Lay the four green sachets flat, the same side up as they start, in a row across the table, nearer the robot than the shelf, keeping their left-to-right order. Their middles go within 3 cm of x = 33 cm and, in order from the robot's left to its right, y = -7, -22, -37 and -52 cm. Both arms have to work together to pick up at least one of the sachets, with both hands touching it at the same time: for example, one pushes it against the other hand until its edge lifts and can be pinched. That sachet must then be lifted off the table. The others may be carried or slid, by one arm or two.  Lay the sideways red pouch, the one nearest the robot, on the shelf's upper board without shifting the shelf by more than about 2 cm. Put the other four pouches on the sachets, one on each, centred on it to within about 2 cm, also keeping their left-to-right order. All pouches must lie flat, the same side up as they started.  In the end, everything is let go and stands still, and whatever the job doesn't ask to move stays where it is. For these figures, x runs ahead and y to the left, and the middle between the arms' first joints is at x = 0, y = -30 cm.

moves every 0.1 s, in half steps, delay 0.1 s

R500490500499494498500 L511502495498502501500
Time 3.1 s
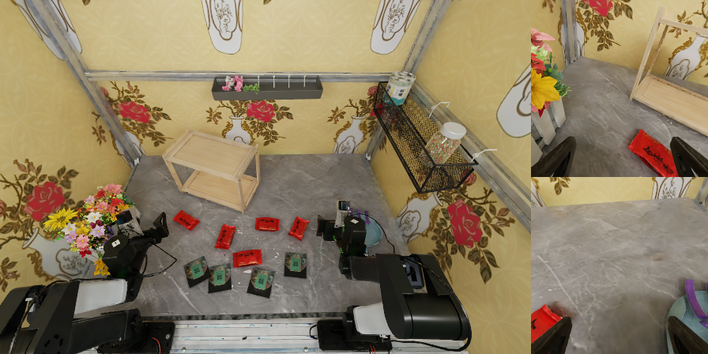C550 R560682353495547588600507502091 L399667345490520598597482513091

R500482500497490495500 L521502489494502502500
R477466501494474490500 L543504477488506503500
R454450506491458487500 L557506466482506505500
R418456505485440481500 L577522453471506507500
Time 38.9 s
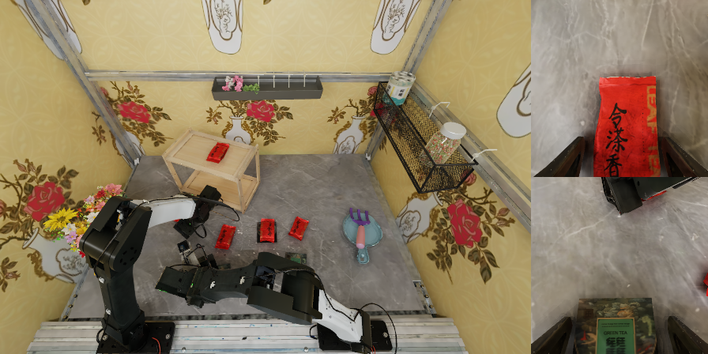C550 R438696314470574560588498547091 L422696354450582529551501586075

R497502495 L495502503
R497504495 L495504503
R497502495 L495504503
R497502495 L495502503
R497502495 L494502502
R497502495 L494502502
R497502495 L495502503
R497502495 L494502502
R497500495 L494502502
R497500495 L495502503
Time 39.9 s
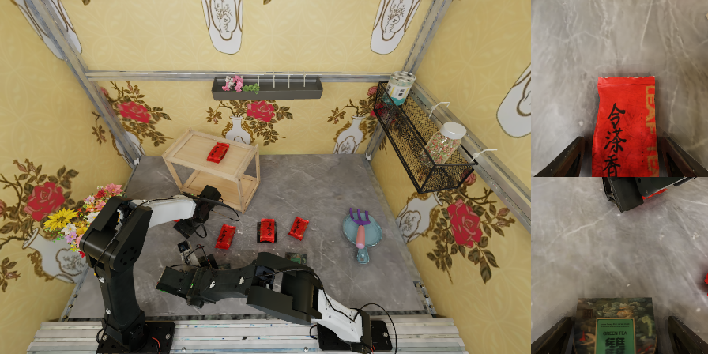C550 R438696313470574560588498547091 L422696354450582529551500586075

R497498495 L495502503
R498500497 L495502503
L495502503
L495502503
L495502503
hold
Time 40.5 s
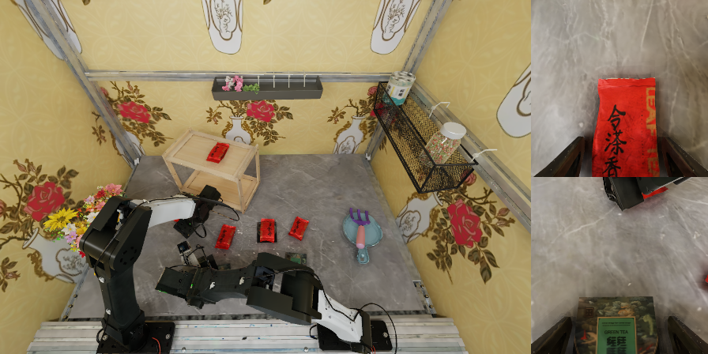C550 R438696313470574560588498547091 L421696355450582529551500586075

hold
hold
hold
R499504498500500500495 L502502499500500500495
R497508499500500500495 L502502499500500500495
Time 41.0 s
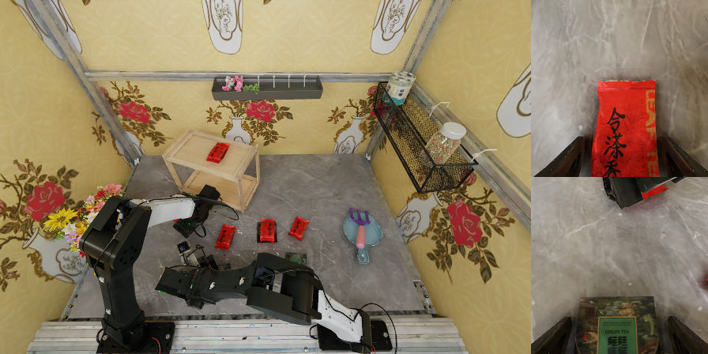C550 R438696313470574560588498547090 L421696355450582529551500586073

R499510498500500500495 L501502497500500500495
R499512498499500498495 L501502497500500500495
R502516499499500498495 L501502497500500500495
R503516501498500497495 L501502497500500500495
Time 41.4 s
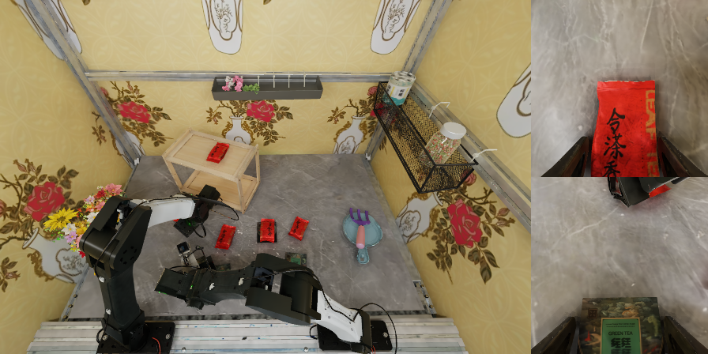C550 R437697313469573560589499546081 L421697355450582530551500586065

R504518500498500497495 L501502497499500498495
R506520498497500495495 L501502497499500498495
R508520497497500495495 L502502499499500498495
R508520497497498495495 L502502499499500498495
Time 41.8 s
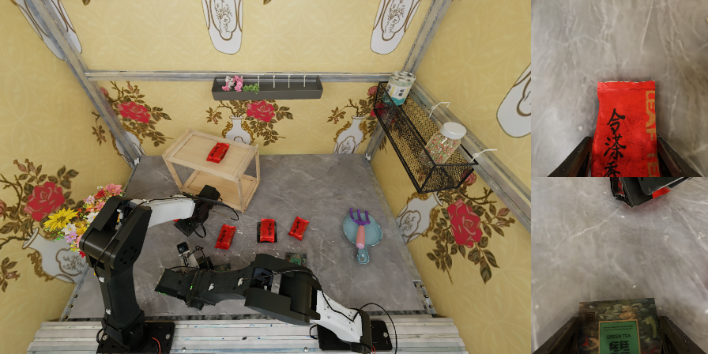C550 R436697313469573561589500546076 L421697355450581530551500586059

R508520497497498495495 L502502499499500498495
R508520497496498493495 L502502499499500498495
R508520497496498493508 L502502499499500498495
R508520497496498493500 L503500498499500498495
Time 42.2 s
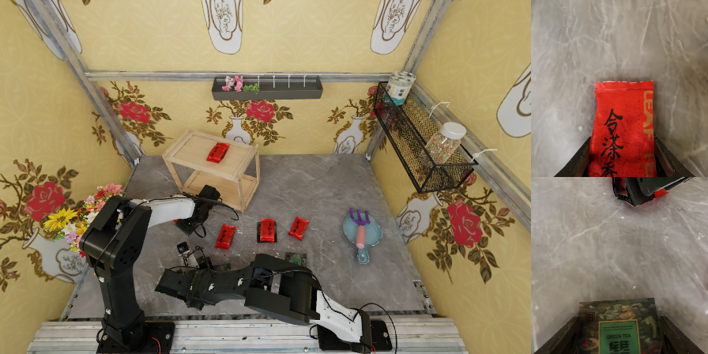C550 R436697313469572561589500546075 L421697355450581530551500586051

R508520495496498493500 L503502498499500498495
R509520496496498493500 L503500498499500498495
R508520497496498493500 L503502498499500498495
R509520496496498493500 L503502498499500498495
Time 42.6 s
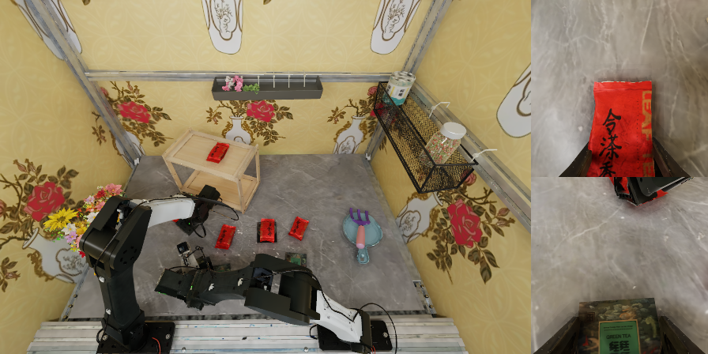C550 R436697313469572561589500546075 L421697355450581530551500586048

R509520496496498493500 L503500498499500498495
R509520496496498493500 L503500498499500498508
R509520496496498493500 L503502498
R509520496496498493500
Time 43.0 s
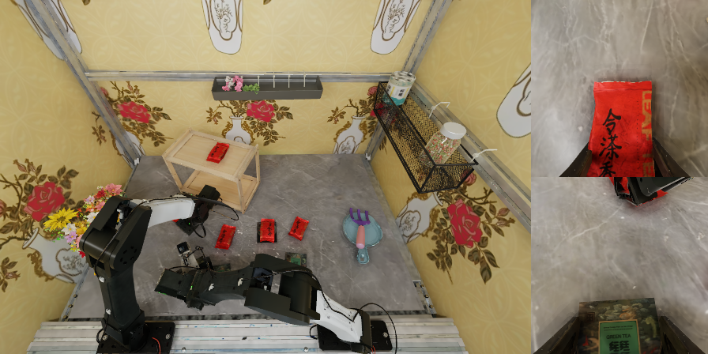C550 R436697313469572561589500546075 L421697355450581530551500586048

R508520495496498493500
R507518496496498493500
R507518496496498493500
R508518497496498493500
R507518496496498493500
R507518496496498493500
R507518496496498493500
R508518497496498493500
R508518497496498493506 L502482499499500498506
R508518497496498493500 L502466499
R507518496496498493500 L500428496499510498500
R507518496496498493500 L498392494502520499500
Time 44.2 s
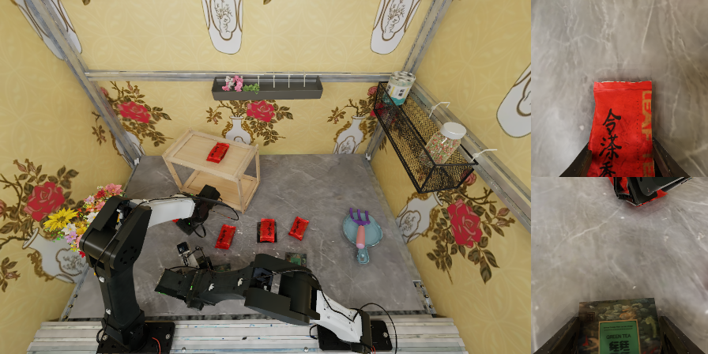C550 R436697313469572562589500545075 L421696354450582527552503585048

R507518496496498493500 L485364476506538498500
R508518495496498493500 L468358454507552500500
R509518496496498493500 L449394421502560503500
R508518495496498493500 L445426410500562504500
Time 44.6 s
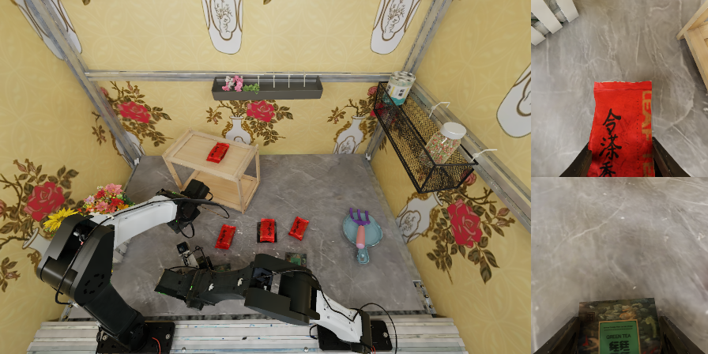C550 R436697313469572562589500545075 L417677346459583538568499574048

R508518495496498493500 L447454410500564504500
R508518495496498493500 L453466416504566502500
R508492495496498493500 L460470426506566501500
R508468495496498493500 L466472432508564502500
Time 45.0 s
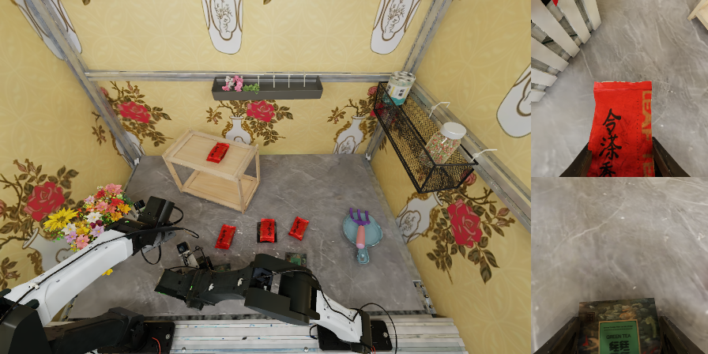C550 R436697313469572562589500545075 L406673328470584546585501553048

R509432496496498493500 L472474442507560503500
R507396496 L478480443505556504500
R499354513 L486486456502550503500
R486312530500500507500 L493492464502544503500
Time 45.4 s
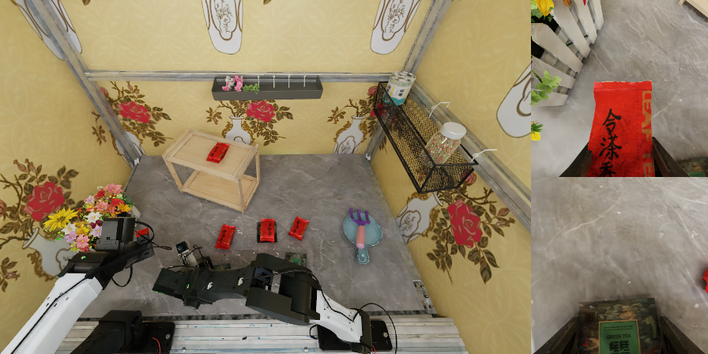C550 R438695313474576560589494546075 L399670318480583552593499537048

R464320573501500513500 L502492477502538503500
R459354610503500512500 L504490483504530502500
R465424634502500506500 L506488494506524501500
R466496636 L506488501508516502500
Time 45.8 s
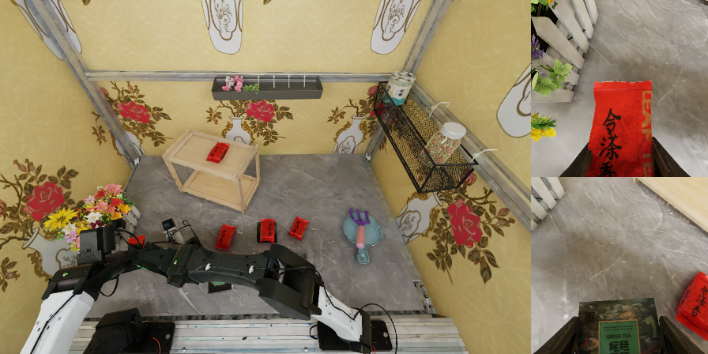C550 R429670327469572561590502544075 L397670312487584553597500523048

R468554613498496489500 L506488506508512502500
R466564595497492492500 L504486509511508502500
R469550570499492498500 L502486511511506502500
R469532551503492505500 L500484512511504502500
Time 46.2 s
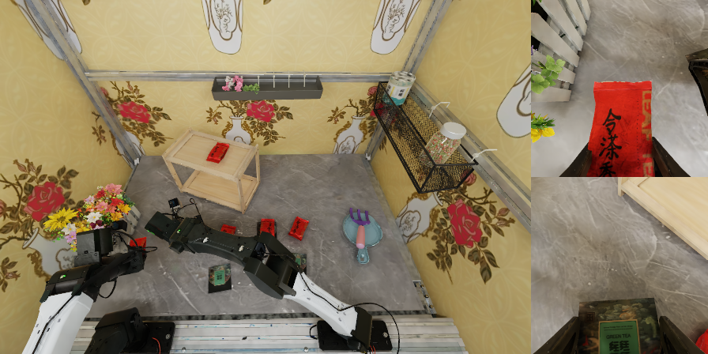C550 R427687346476577559591496542075 L398671312490584553598500519048

R474520531504494507500 L499484513511502502500
R477516520506494510500 L499484513511502502500
R476506515506496513500 L499484513511502502500
R476498515507496515500 L499484513511502502500
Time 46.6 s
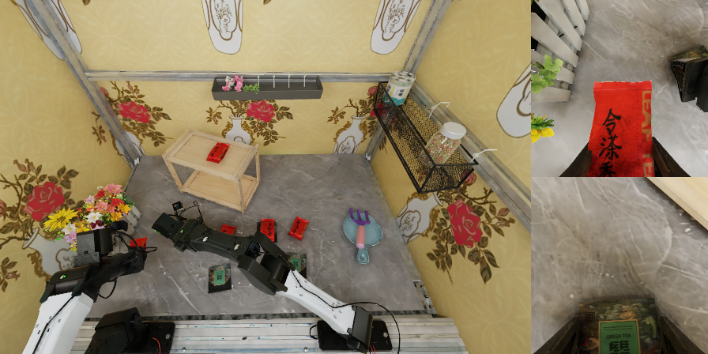C550 R426696348476578558590495544075 L398671312490584553598500518048

R483494511505498511500 L499484513511502502500
R487494509503498508500 L499482513511502502500
R492494505503498505500 L499484513511502502500
R494494506 L498486511508500502500
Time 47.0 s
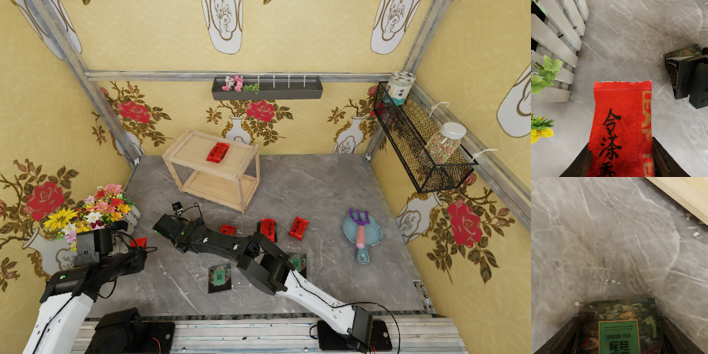C550 R424696349473576560590498544075 L398670312490584553598500518048

R494494506 L498488511508500502500
R497492507 L498488511508500502500
R499492506 L498488511508500502500
R499492506 L498488511508500502500
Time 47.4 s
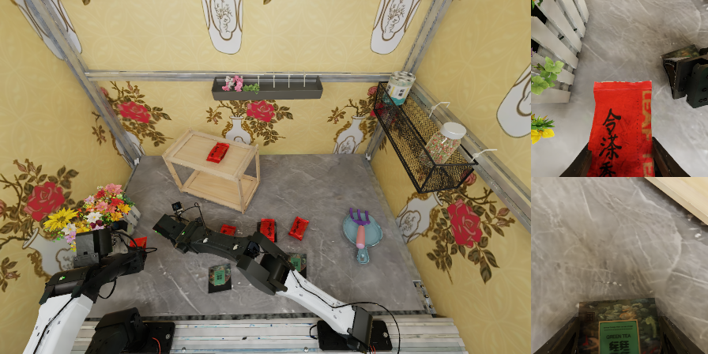C550 R423696349472575560590498544075 L398670312490584554598500518048

R498492504 L498488511508500502500
R498492504 L498490511508500502500
R499492506 L498492508
R499492506 L499496506
R499492506
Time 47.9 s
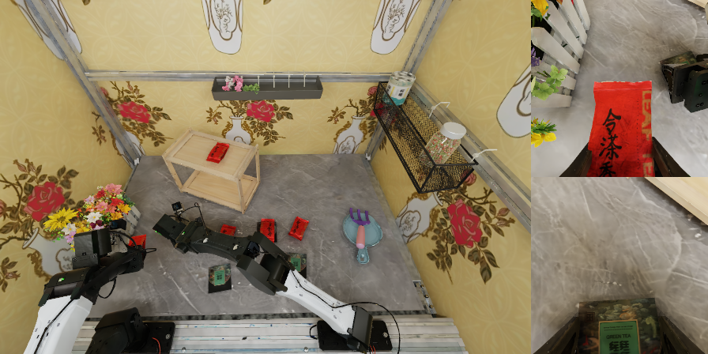C550 R423696349472575560590498544075 L398669313490582557598500518048

R499492506
R499492506
R498492504
R498492501
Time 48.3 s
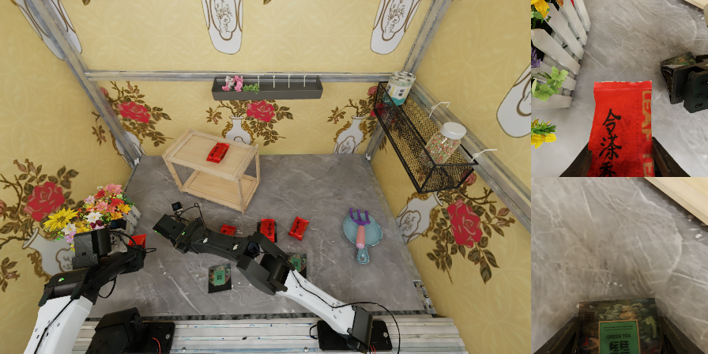C550 R423696349472575560590498544075 L398669313490581557598500518048

R497494499
R497494499
R498492501
R498492501
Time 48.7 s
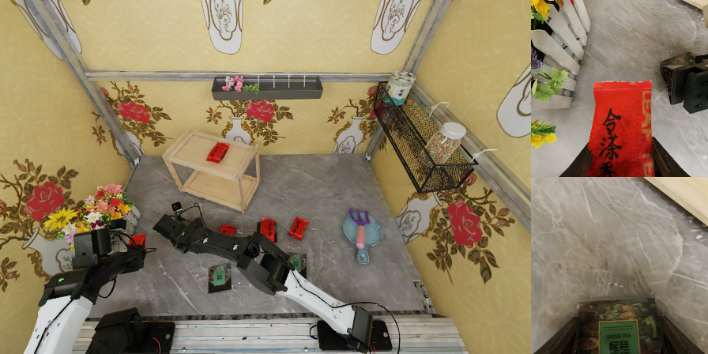C550 R423696349472575560590498544075 L398669313490581557598500518048

R498492501
R497492499
R497494499
R498492501
R498492501
R498494501
R499492498498498501517
R499492498498498501517
R499490498498498501511
R499490498
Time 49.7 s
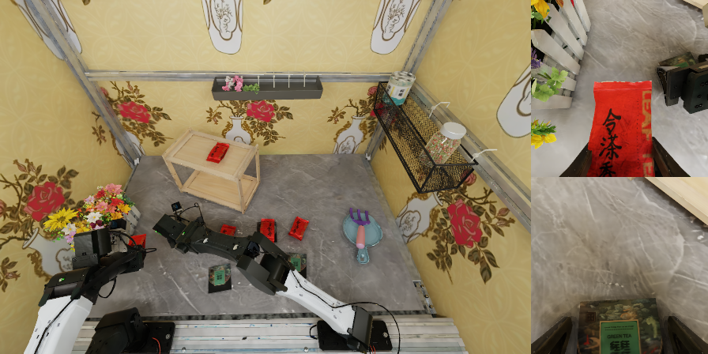C550 R423696349471575560589498545091 L398669313490581557598500518048

R501474494
R504460491
R508426483498502501500
R513390475497502499500
R530350469494506499500
R536308463496508505500
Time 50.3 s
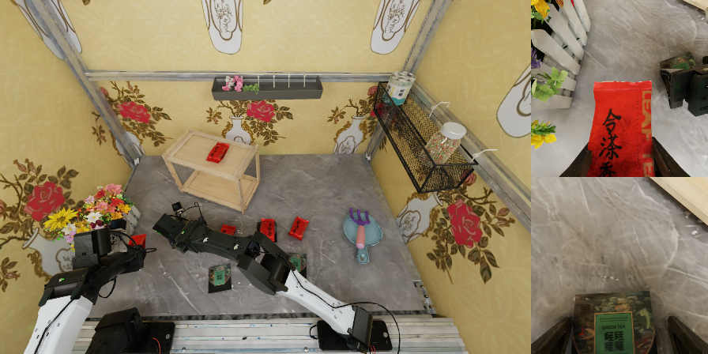C550 R426695347477578558589494545091 L398669313490581557598500518048

R562304456496510509500
R587318454499512513500
R615374457498512511500 L507502507500498500500
R620424466496514509500 L514504515
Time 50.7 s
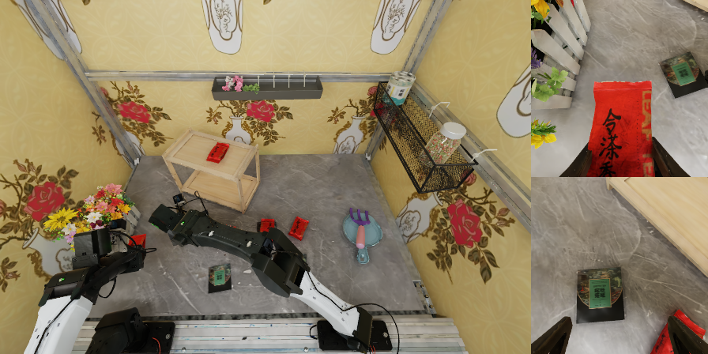C550 R437676341479580556590494543091 L398669313490581557598500518048

R616464478496514512500 L532510534498490501500
R607478486498514515500 L542516551498484501500
R594472495500512519500 L562522579500472500500
R577460498504512521500 L571518604506460501500
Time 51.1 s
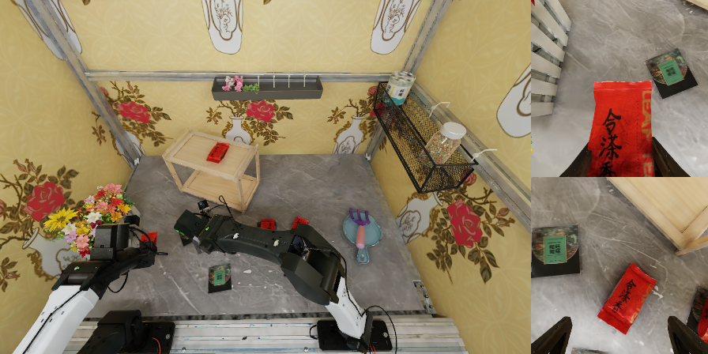C550 R463678334489585551592490538091 L408674319492585552599501514048

R555452500506510525500 L575512621513452501500
R545454500507508522500 L572502632522448500500
R534458502506506520500 L558512617526450500500
R527460504506506520500 L548526600526456500500
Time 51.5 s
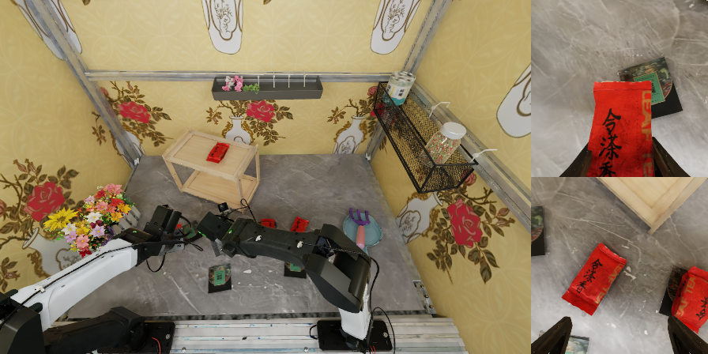C550 R474679332488586550593492536091 L422682334483586547596504528048

R513458506506504517500 L526544566519464500500
R503456508508504516500 L512550545517470501500
R493454507508502516500 L502540532514478500500
R493456507508502516500 L500536522513484501500
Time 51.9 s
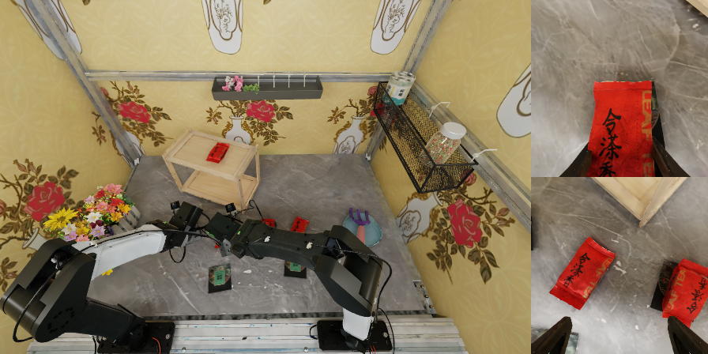C550 R477679332488586550594493535091 L426690341478585548592502539048

R493456507507502515500 L494528509509490504500
R493456507507504515500 L492520503506492506500
R492454510507504515500 L492508503504494507500
R494456509507504515500 L494504502503494508500
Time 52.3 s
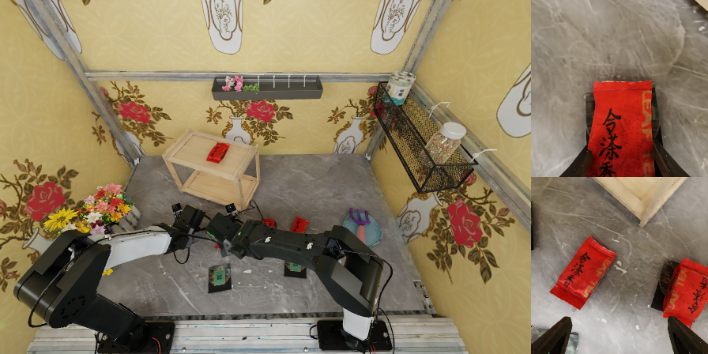C550 R477679332487586550594494535091 L427694343478583551591498542048

R491454508509502513500 L493504500500494507500
R492454510509502513500 L492506498500496507500
R492454510509502513500 L491506496500496507500
R493456507507504515500 L491504496500496507500
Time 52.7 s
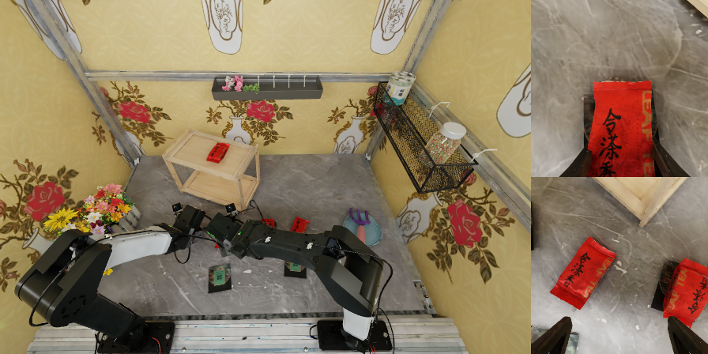C550 R477679332487586550594494535091 L427694343478583552591498542048

R493454507507504515500 L490506495498496508500
R493456507509504513500 L490506495498496508500
R494456509509502513500 L490506495498496508500
R494454509509502513500 L490506495498496508500
R493456507509502513500 L490506495498496508500
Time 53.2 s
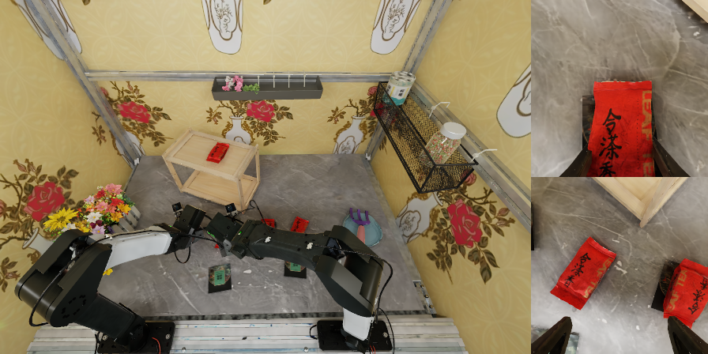C550 R477679332487586550594494535091 L427694343478582552591497542048

R493454507507504515500 L490506495498496508500
R493454507507504515500 L491506494498496508500
R493454507508502512500 L494504494499496506500
R494454509508502512500 L495502496
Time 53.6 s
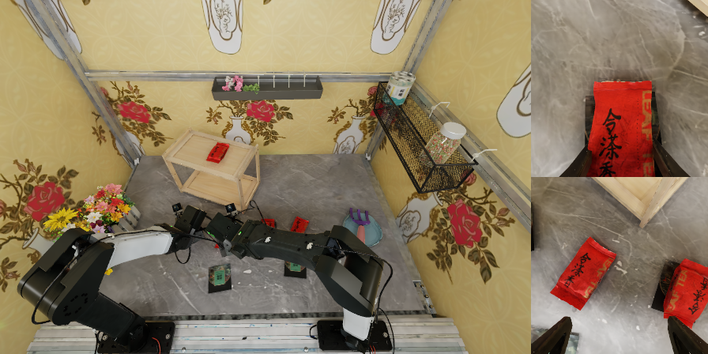C550 R477679332487586550594494535091 L426695343476582552590500543048

R494454509508502512500 L495500496
R493454507508504512500 L495502496
R493454507506504513500 L497502495
R494454509507504515500 L497502495
R494454509508502512500 L497502495
R493454507508502512500 L497502495
R494454509508504512500 L497502495
R494454509509504513500 L497502495
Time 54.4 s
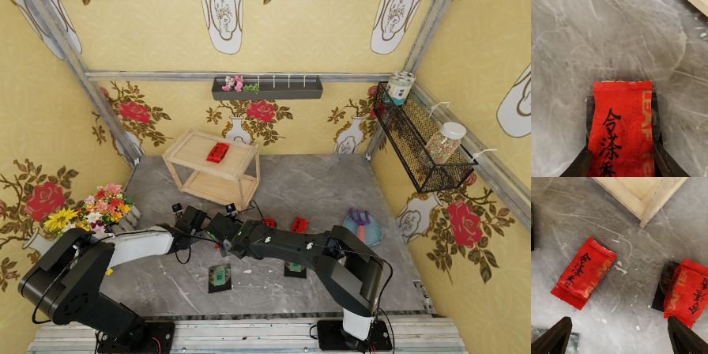C550 R477679332487586550594494535091 L426694343475582552590500544048

R494454509508504512500 L498502497
R494454509508502512500
R493454507508502512500
R493454507508502512500
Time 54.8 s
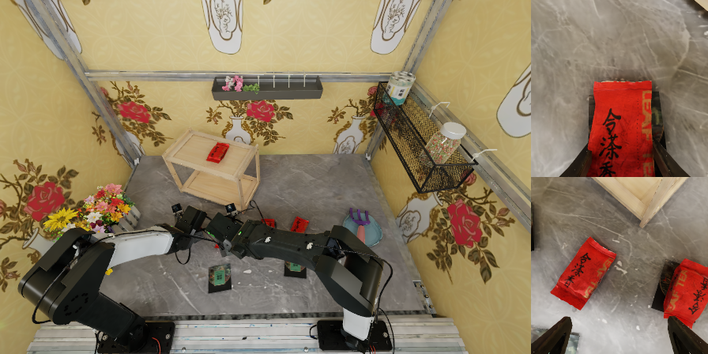C550 R477679332487586550594494535091 L426695343474582551590501544048

R486456490509506513500 L500500500498500501532
R477458472511508514500 L500500500498500501532
R465460437514514515500 L501498502500500500519
R453464404518518513500 L502494503
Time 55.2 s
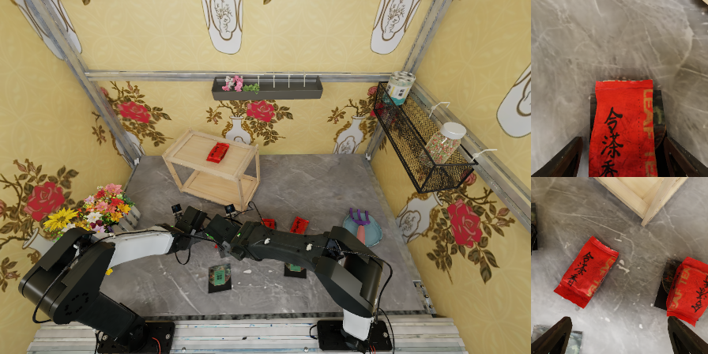C550 R475679329486585550594495534091 L425695342474582551590501544078

R449474383519524511500 L502474503
R451484382519530511500 L502456503
R458504405519534511500 L505432504500518493500
R468522423521536510500 L508410509501536483500
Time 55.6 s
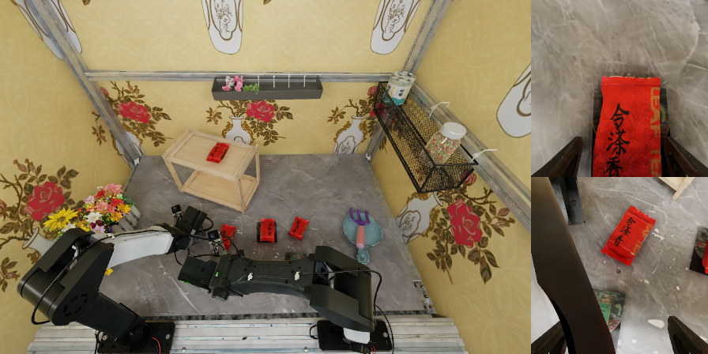C550 R463680305485582556595496531091 L425693341473583549590503544079

R487534461521534510500 L513406494497562473500
R493538485519530511500 L515414476492578469500
R500528507518524513500 L529442448488594470500
R497522514516518514500 L541468424485604469500
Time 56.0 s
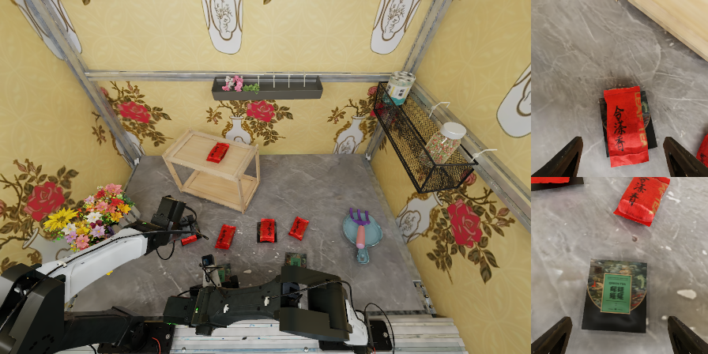C550 R462690298492580560597494522091 L423679341493584554597492524079

R498508515512514511500 L548496408484608468500
R496498512511510510500 L551504401485610465500
R495486510511508510500 L557504404489610460500
R498484511510506508500 L563500405492610458500
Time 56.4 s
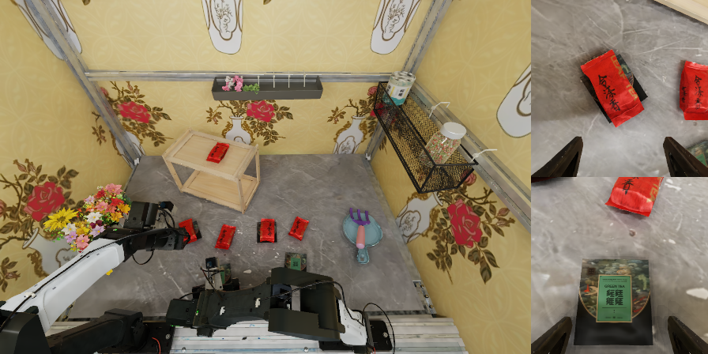C550 R462694298492578562598496517091 L424679328528588538595479479079

R499484510510506505500 L571498414495606456500
R501484509510506505500 L574500419495602456500
R499482510510506505500 L575494440499590458500
R499482510509504504500 L573484463504578457500
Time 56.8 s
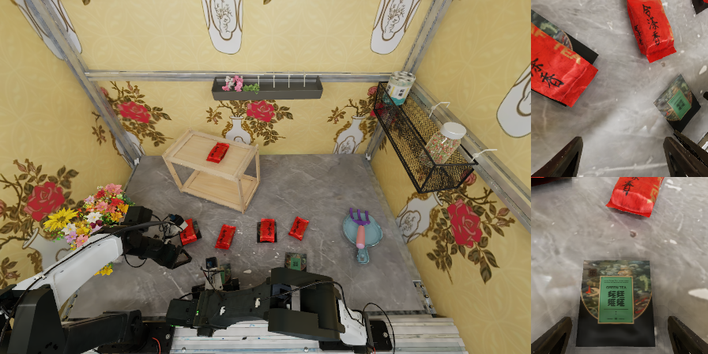C550 R461694299492578562599497517091 L431684315553585509572461443079

R501484509509504504500 L569476485510566460500
R501484509509504504500 L565476494508556461500
R501484509509504504500 L556476495507544467500
R501484509509504504500 L548474498507536470500
